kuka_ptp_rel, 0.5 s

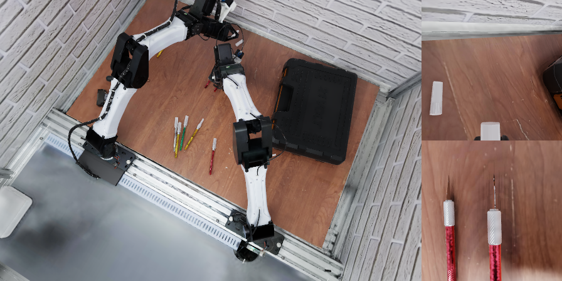R joints 39 143 123 -43 2 42, 463 61 35, 36 25 -90, -2 -96 -27, 6. L joints -11 145 125 -21 31 -18, 623 91 107, 53 -64 -56, -32 -76 56, 12. Camera 11 -130 908, 23 12 -97, 47 -88 0

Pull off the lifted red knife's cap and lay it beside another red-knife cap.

R: PTP_REL {A1 -0.12, A2 2.36, A3 -2.47, A4 4.93, A5 -0.24, A6 0.01}
R: GRIP(0.0)
L: PTP_REL {A1 0.03, A2 0.16, A3 0.36, A4 -0.27, A5 0.17, A6 0.17}
L: GRIP(0.0)
